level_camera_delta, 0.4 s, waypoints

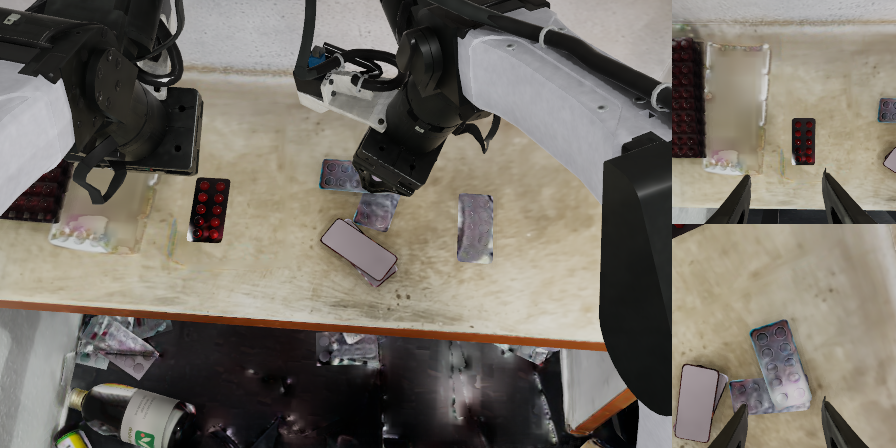R 42 653 377, -28 95 13, 42 0 91, 50. L -160 579 351, 2 93 36, 100 1 -8, 50. Camera 700, 0 90 43, 100 1 0

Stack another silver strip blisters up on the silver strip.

R481505506501478504501 L501500500500500500501
